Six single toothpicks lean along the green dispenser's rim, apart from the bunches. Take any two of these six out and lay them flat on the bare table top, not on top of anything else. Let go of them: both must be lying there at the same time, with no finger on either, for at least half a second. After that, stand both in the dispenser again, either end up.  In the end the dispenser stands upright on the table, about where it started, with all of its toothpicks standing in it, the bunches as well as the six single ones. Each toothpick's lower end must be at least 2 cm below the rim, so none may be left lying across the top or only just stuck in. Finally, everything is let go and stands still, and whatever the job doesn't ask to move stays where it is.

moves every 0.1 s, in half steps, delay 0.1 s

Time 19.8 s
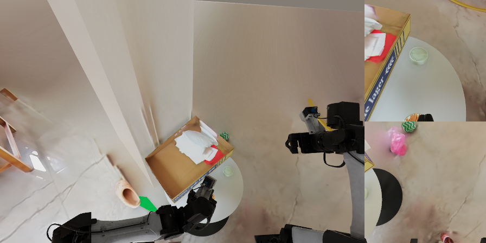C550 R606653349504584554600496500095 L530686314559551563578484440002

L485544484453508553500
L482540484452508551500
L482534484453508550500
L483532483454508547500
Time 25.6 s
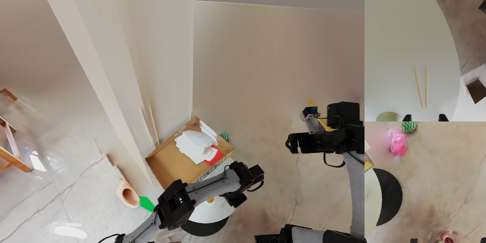C550 R606653349504584554600496500095 L548711312502600497559497419025

L497508500
L497508500
L497508500
L497508500
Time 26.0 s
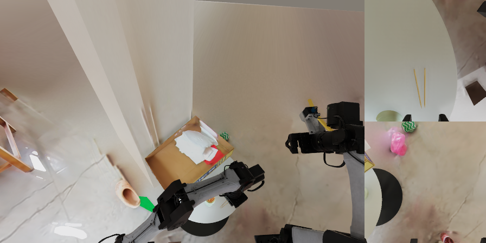C550 R606653349504584554600496500095 L548711312502600498559497420025

L497508500
L497508500
L497508500
L497508500
L497506500
L500524506497496503505
L504544510496490507505
L505558511496488507500
L507566513496488507500
L505550511497490503500
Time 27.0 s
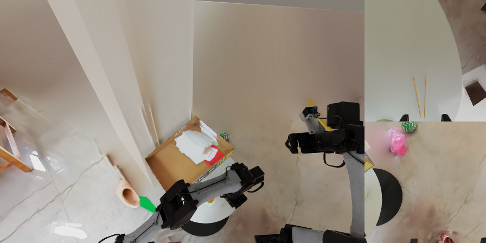C550 R606653349504584554600496500095 L548716312499600497562498421030

L507536510499494499500
L505528509
L501528507
L501524507
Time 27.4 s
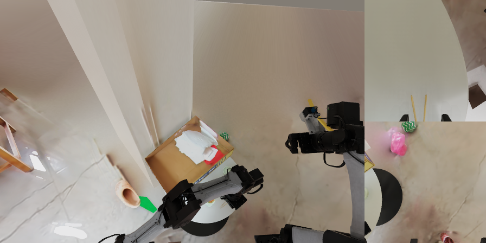C550 R606653349504584554600496500095 L549721312499600496563498423030

L500522506
L497522506
L496522504
L497518506
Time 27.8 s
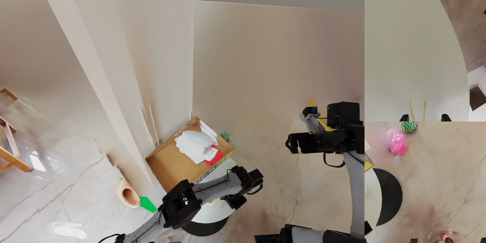C550 R606653349504584554600496500095 L549722312499600497563498423030

L497516506
L497516506497496503495
L496516504497496503495
L497514506496498501495
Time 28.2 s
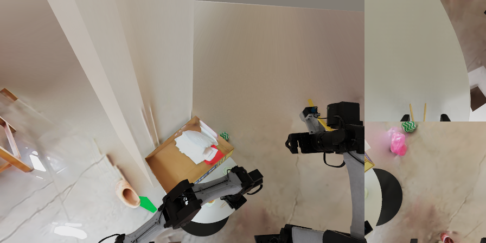C550 R606653349504584554600496500095 L549723312499600497563498423027

L497508506497498500495
L498508504497498500495
L500508503499500501495
L500508500499500501495
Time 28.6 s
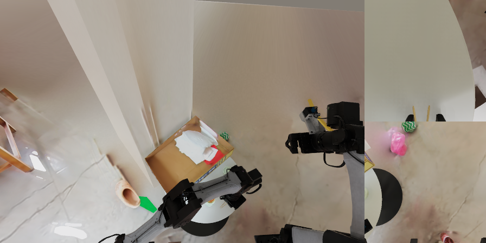C550 R606653349504584554600496500095 L549723313499600496564497424020

L500508500500500500495
L501508499500500500495
L500508497500502500495
L502508496500502500495
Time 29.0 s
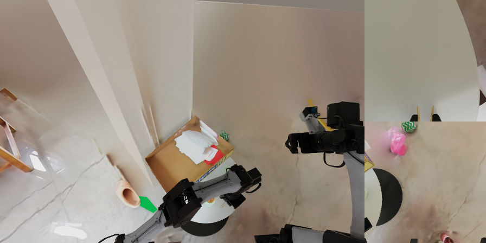C550 R606653349504584554600496500095 L548723314498600496565498424013

L502508496500502500495
L500508494499502501495
L500508494499502501495
L500506494
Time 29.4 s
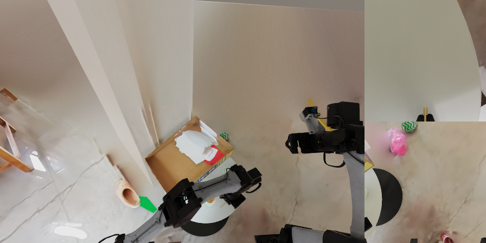C550 R606653349504584554600496500095 L549723314498600497565499424003

L500506494
L499506496
L499506496
L497484494500500497509
L497460494503500494500
L490418493507494487500
L486376494512490483500
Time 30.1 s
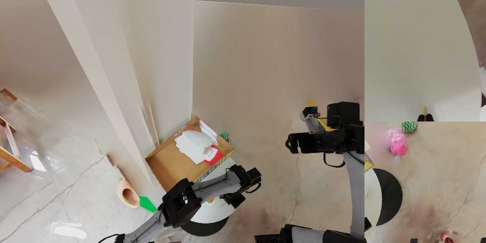C550 R606653349504584554600496500095 L548723314499600497565498424003

L473334495518482478500
L490340501518484475500
L480326499521480472500
L462354498526474472500
